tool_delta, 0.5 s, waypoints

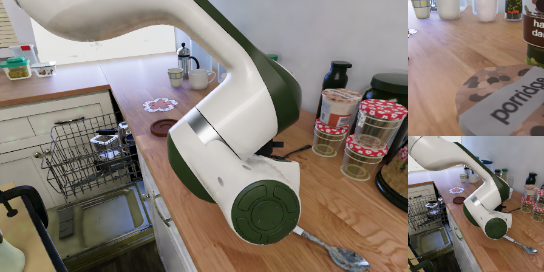R 75 349 441, 4 51 86, 100 0 -5, 67. Camera 384, -1 51 86, 100 2 0

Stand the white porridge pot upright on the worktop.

R499502498500500500516
